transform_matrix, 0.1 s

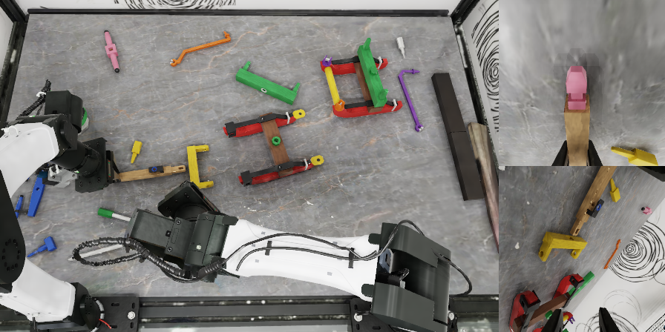R 217 100 137, 71 15 -69, 51 57 64, 30. L 289 280 22, 4 -26 -97, 99 14 1, 14. Camera -7 5 853, 36 -2 -93, -1 -100 2
right matrix: -0.489 0.509 0.709 0.217 0.808 0.571 0.147 0.100 -0.330 0.644 -0.690 0.137; gripper: 0.030
left matrix: -0.138 0.990 0.043 0.289 0.956 0.144 -0.257 0.280 -0.261 0.006 -0.965 0.022; gripper: 0.014

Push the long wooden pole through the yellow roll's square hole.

right matrix: -0.452 0.817 0.358 0.250 0.890 0.441 0.116 0.097 -0.063 0.371 -0.927 0.078; gripper: 0.036
left matrix: -0.137 0.990 0.043 0.289 0.956 0.144 -0.257 0.280 -0.261 0.006 -0.965 0.022; gripper: 0.000
